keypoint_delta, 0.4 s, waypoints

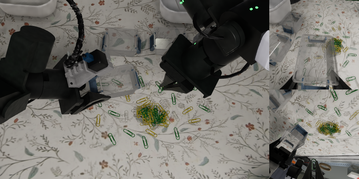R 86 560 226, -43 90 -5, 76 33 -56, 7. L -40 631 248, 78 59 22, 28 -1 -96, 56. Camera 704, 4 93 36, 100 -5 0

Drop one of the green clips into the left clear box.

R431521527486490502476489511 L500500500489500540511499460
